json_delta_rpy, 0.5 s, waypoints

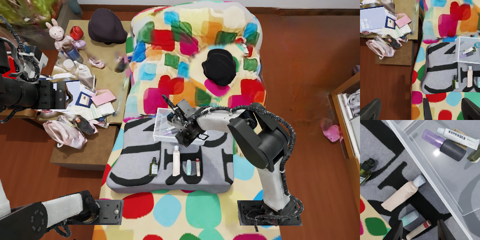R 293 -13 129, 2 25 -97, 75 -65 -15, 40. L 273 357 493, 48 0 -88, 1 -100 1, 94. Camera -32 7 964, 45 0 -89, 0 -100 1

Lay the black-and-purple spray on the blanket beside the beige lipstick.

{"right": {"position": {"x": 30.0, "y": 36.9, "z": -0.4}, "rotation": {"roll": 11.3, "pitch": -2.8, "yaw": 26.4}, "grip": 0.44}, "left": {"position": {"x": 0.0, "y": -0.1, "z": 0.0}, "rotation": {"roll": 0.0, "pitch": 0.0, "yaw": -0.1}}}
